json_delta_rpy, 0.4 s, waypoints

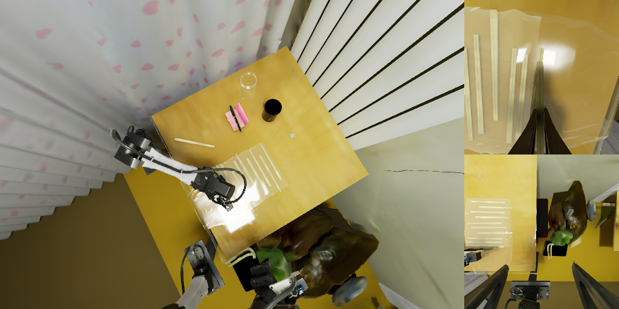R 278 -357 306, 48 0 -88, 1 -100 1, 92. L 241 -39 46, 7 -28 -96, -99 -12 -4, 9. Camera 295 -54 1004, 8 14 -99, 87 -49 0

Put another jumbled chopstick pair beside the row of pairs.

{"right": {"position": {"x": 0.1, "y": 0.0, "z": 0.1}}, "left": {"position": {"x": -6.8, "y": -21.9, "z": -8.4}, "rotation": {"roll": -0.5, "pitch": 1.3, "yaw": -7.7}, "grip": 0.03}}
